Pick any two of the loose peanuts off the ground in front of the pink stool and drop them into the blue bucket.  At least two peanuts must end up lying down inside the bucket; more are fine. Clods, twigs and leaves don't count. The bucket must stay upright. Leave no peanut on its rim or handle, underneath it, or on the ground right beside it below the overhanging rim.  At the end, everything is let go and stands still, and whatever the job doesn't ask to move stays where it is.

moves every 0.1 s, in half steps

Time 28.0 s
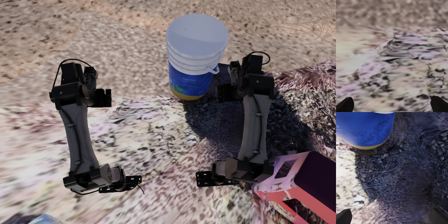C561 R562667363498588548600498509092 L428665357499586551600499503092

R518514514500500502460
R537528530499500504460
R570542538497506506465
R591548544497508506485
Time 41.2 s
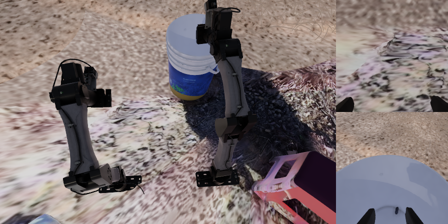C561 R536633424485539591599500516037 L428665357499586551600499503092

R576392423516524513500
R602384406515534515500
R627422388504544519500
R642458377493552523500
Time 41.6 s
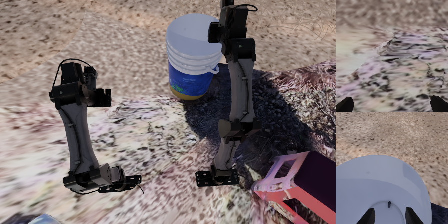C561 R550626415495540591600505503037 L428665357499586551600499503092

R647486369489562526500
R647506371486566528500
R640530378486572532500
R637542382486576532500
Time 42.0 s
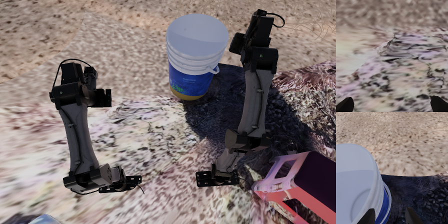C561 R573632399517553583594516471037 L428665357499586551600499503092

R630554386486580532500
R623560389486582530500
R618570392486584530500
R614578394486586528500
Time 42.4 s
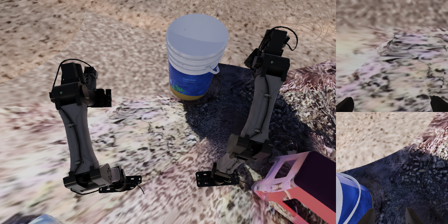C561 R592648385534570562573522435037 L428665357499586551600499503092

R610598403483588527500
R608614413476588528500
R602614416477588524500
R599618419475586522500
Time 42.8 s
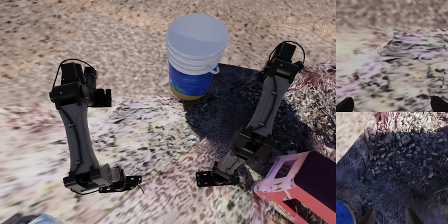C561 R608669372541585534538518409037 L428665357499586551600499503092

R597622429480582519500
R599616442488580512500
R594618447490574510500
R588622454491570506500
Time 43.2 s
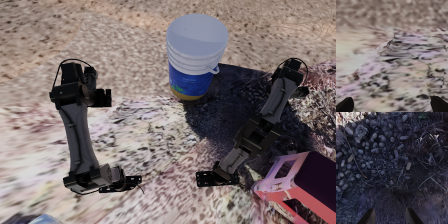C561 R621692363534594507501506400037 L428665357499586551600499503092

R580630456491562506500
R571636459489556504500
R559622469492544500500
R549606479497534495500
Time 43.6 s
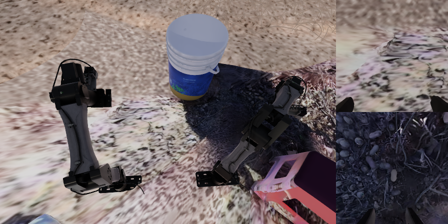C561 R629716356524597491478496403037 L428665357499586551600499503092

R537578489500520490500
R530562494502512488500
R525540499504508489500
R520528500504508489500
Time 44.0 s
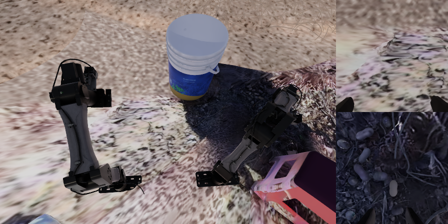C561 R631728356523597490474496404037 L428665357499586551600499503092

R518512499504506491500
R515502499502506490500
R513498496502506492500
R509498494499506494500
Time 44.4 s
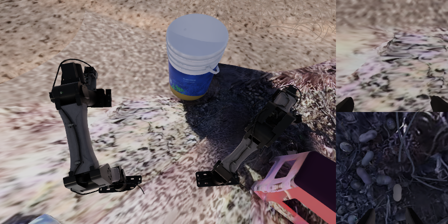C561 R632729357525596491474498404037 L428665357499586551600499503092

R508498491499506494500
R508498491499506494500
R508498491499506494500
R506498491499506494500
R506498491499506496500
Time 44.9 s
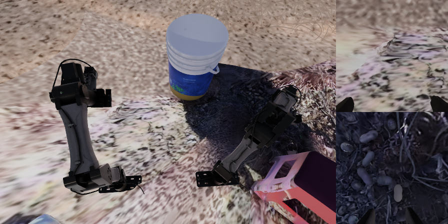C561 R632729357525596492474498404037 L428665357499586551600499503092

R506498489499506496500
R506496491499506494500
R506496491499506494500
R506496491499506494500
R507504487499506496500
R505512485
R506526479499506496500
R508538477499506496500
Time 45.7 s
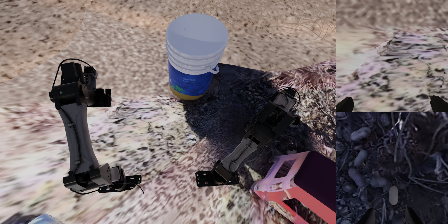C561 R631733355524597490473497404037 L428665357499586551600499503092

R512538482501506496500
R514534490501504494500
R513526496501502494500
R510522500501502494500
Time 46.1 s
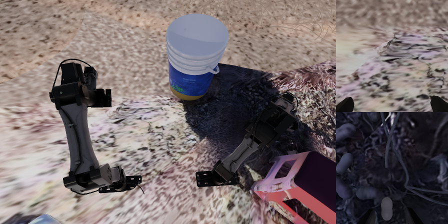C561 R632738353524597490471497404037 L428665357499586551600499503092

R508514500
R509510498
R507506497
R505502495
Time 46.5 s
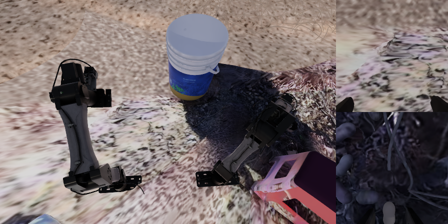C561 R632740353525596491471498404037 L428665357499586551600499503092

R502500498500500498500
R500500502
hold
hold
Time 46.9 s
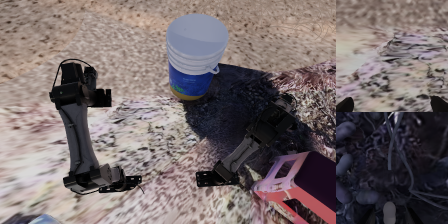C561 R632740353525597491471499404037 L428665357499586551600499503092

hold
hold
hold
R502498498
R503498496
R503498496
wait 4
R500498498500500500471
R502498498500500500471
R500498498500500500486
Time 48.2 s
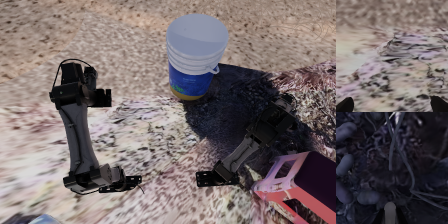C561 R632740354525596491471499404012 L428665357499586551600499503092

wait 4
R500498498500500500506
hold
hold
R495458505502500498500
R490416510503500496500
R481376515505498495500
R480340521508496489500
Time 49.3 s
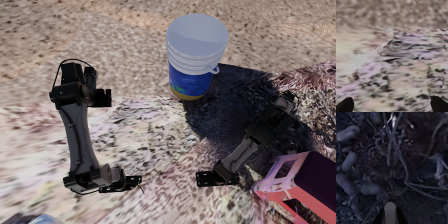C561 R632733354525597492472499404012 L428665357499586551600499503092

R459314531513482484500
R441310531514468482500
R425312532516456479500
R418314537519450475500
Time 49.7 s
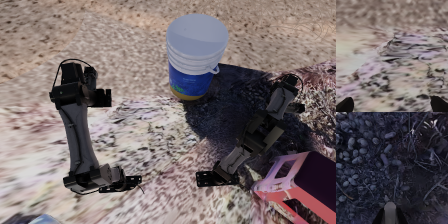C561 R624706361535594506487511401012 L428665357499586551600499503092

R412318544525442474500
R407320551530436473500
R405320557533432468500
R402318563535428464500
